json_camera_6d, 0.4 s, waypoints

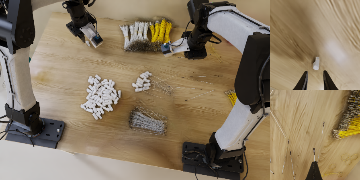R 202 -133 752, -2 29 96, -12 -95 29, 0. L -208 -221 831, -1 41 91, -74 61 -28, 29. Camera 704, 0 -41 -91
{"right": {"position": [0.202, -0.133, 0.752], "rotation": [-0.992, 0.108, -0.059, -0.121, -0.950, 0.287], "gripper": 0.000}, "left": {"position": [-0.208, -0.221, 0.831], "rotation": [0.668, 0.680, -0.301, -0.744, 0.606, -0.282], "gripper": 0.029}}

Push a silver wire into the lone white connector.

{"right": {"position": [0.202, -0.133, 0.752], "rotation": [-0.992, 0.108, -0.060, -0.121, -0.951, 0.286], "gripper": 0.000}, "left": {"position": [-0.208, -0.213, 0.848], "rotation": [0.661, 0.680, -0.318, -0.751, 0.603, -0.271], "gripper": 0.030}}
